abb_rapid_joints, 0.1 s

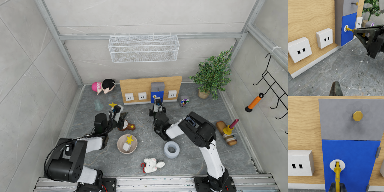R joints 43 126 57 69 39 0, 454 -23 125, 100 7 1, 7 -100 0, 4. L joints -9 83 22 47 31 8, 355 162 141, 74 -64 -20, -66 -75 -1, 0. Camera -132 49 879, 65 0 -76, -1 -100 -1
T_ROB_R: MoveAbsJ [43.5,125.7,56.9,69.5,39.4,-0.2], vmax, fine, tool0;
T_ROB_R: g_MoveTo 3.9;
T_ROB_L: MoveAbsJ [-9.0,83.3,22.3,47.4,31.4,8.5], vmax, fine, tool0;
T_ROB_L: g_MoveTo 0.0;

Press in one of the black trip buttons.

T_ROB_R: MoveAbsJ [43.0,126.1,58.1,68.6,38.8,-0.1], vmax, fine, tool0;
T_ROB_R: g_MoveTo 0.0;
